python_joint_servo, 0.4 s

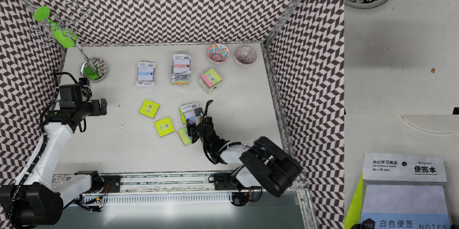R joints 40 89 14 39 18 13, 282 -138 24, 78 25 -57, 31 -95 0, 76. L joints 0 72 51 -34 -1 0, 328 305 138, 56 0 -83, 0 -100 0, 94. Camera 3 -25 891, 34 0 -94, -2 -100 0
right.servo_j([0.692, 1.545, 0.241, 0.676, 0.306, 0.224])
right.gripper.move(0.076)
left.servo_j([-0.007, 1.257, 0.898, -0.600, -0.011, 0.004])
left.gripper.move(0.094)

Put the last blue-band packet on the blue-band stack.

right.servo_j([0.693, 1.436, 0.267, 0.540, 0.307, 0.224])
right.gripper.move(0.068)
left.gripper.move(0.095)
